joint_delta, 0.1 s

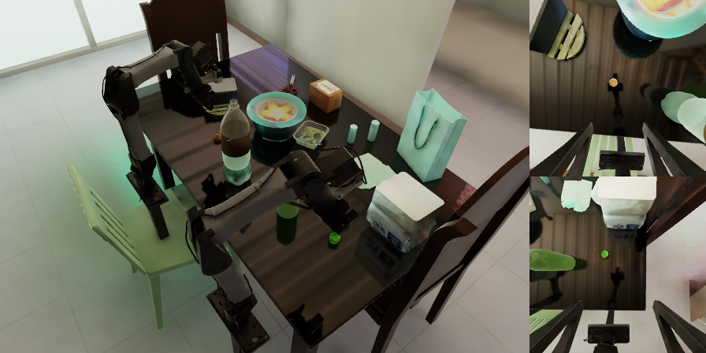R joints -13 77 99 -84 -5 -12, 278 -355 308, 47 -1 -88, 1 -100 2, 92. L joints 13 88 90 -75 5 5, 319 373 212, 28 0 -96, 12 -99 4, 67. Camera -199 -711 1038, 41 56 -72, 80 -60 0

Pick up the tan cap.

L494593454610471454499
